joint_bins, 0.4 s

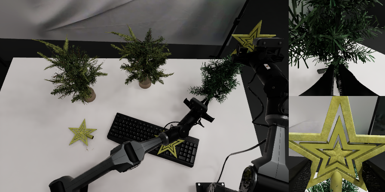R joints -17 88 -90 31 32 -35, 478 -378 440, 95 2 -32, 2 -100 0, 68. L joints -63 166 -140 -65 -22 58, 419 -312 104, 75 -64 -16, -65 -76 0, 6. Camera 1 -4 978, 45 0 -89, 1 -100 1

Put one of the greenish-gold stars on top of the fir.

127 126 124 130 127 128 254 128 128 128 128 128 128 0
